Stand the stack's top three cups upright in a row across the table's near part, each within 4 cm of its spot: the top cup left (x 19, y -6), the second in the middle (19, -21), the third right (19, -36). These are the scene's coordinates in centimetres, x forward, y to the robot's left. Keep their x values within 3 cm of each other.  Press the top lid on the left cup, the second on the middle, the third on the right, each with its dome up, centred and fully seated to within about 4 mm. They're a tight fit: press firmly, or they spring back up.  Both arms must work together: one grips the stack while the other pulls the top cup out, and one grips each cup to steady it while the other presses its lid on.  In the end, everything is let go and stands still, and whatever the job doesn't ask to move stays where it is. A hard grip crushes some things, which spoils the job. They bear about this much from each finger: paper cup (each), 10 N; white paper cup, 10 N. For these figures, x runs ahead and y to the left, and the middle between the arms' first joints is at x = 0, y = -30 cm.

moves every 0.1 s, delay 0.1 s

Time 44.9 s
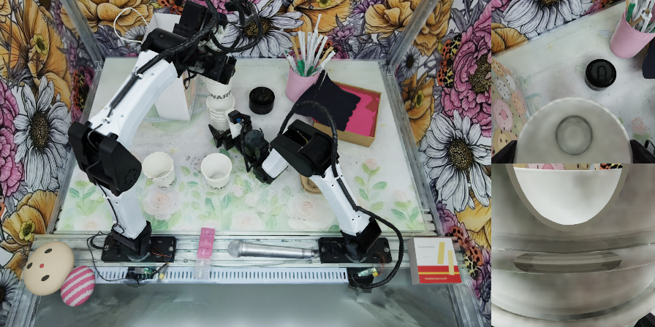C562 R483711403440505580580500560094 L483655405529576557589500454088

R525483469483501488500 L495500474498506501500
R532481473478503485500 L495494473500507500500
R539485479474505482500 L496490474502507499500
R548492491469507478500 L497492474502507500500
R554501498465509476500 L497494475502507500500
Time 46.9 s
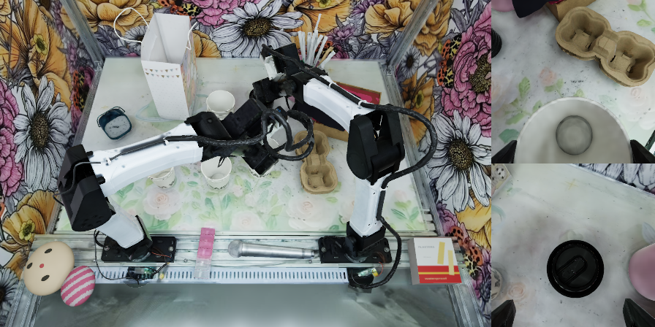C562 R520690418472576559590500544089 L517678352547581535560500420088

R502509497497500499500 L518543501504497496500
R502503499 L509538506504497496500
L508532507504497495500
L509520507504498495500
L507512506504498495500
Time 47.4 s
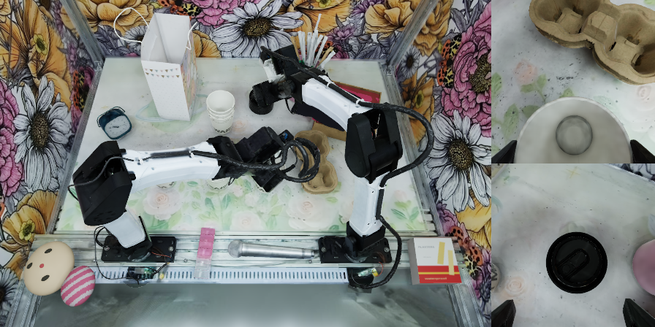C562 R520693417472578556590500544089 L521696349547581535560500420088

L506504506504498496500
L505501505503498497500
L503502503502499498500
L502503502
L501503502
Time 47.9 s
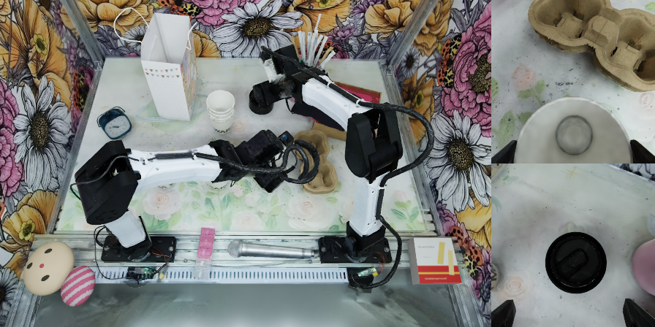C562 R520693417473578556590500544089 L523697350549579537560500420088

L500504502
L500504501
R500498501 L499503501
R499497501
R500498501
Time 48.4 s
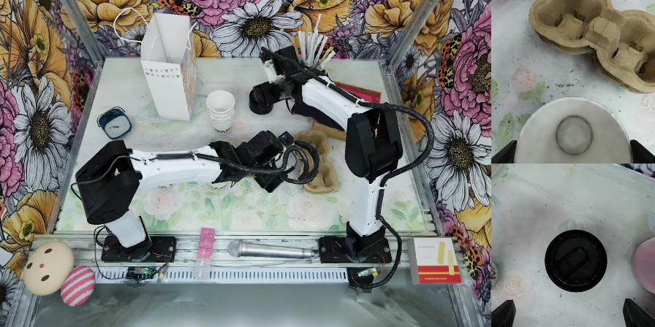C562 R520693417473579555590500544089 L523697351550578538561500420088

R500497501
R499498501
R500498501
R500498501
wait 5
R498506507 L500500499500500500514
R496513515 L500501499500500500506
R493521523 L500490499500500500505
R491528528499501500500 L501479500
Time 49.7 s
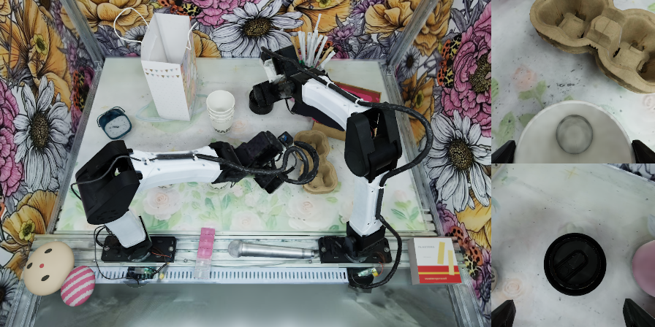C562 R520694419473578556590500544089 L522698351549578538561500421093

R491529526 L501466500
R491525522 L502453501
R492520517 L483452503499495500500
R492516515 L462456505498489503500
R494511511 L438465508495483505500
